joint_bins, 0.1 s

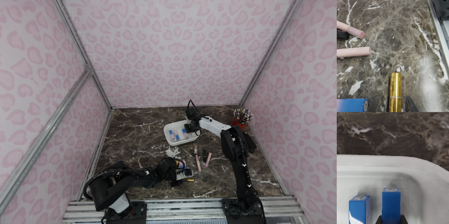R joints 25 131 103 -41 4 10, 480 -89 29, 33 9 -94, 25 -97 -1, 19. L joints -56 90 26 23 25 25, 140 -25 49, 3 -80 -60, -100 0 -5, 29. Camera -90 77 893, 66 -1 -75, -2 -100 -1

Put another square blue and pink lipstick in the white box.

128 128 128 128 128 128 38 128 128 128 128 128 128 76
